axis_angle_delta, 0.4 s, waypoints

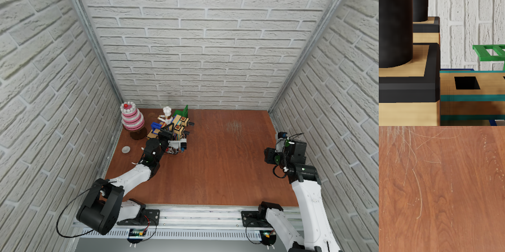R 258 -342 213, 70 -10 -71, -14 -99 0, 50. L 378 153 235, 93 -37 -1, 0 3 -100, 63. Camera -115 67 889, 62 0 -79, 1 -100 1

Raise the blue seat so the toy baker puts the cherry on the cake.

right gripper: 5.0
left position: -0.1 -0.1 -1.5; rotation: 0.29 0.94 -0.18 3.0; gripper: 3.0
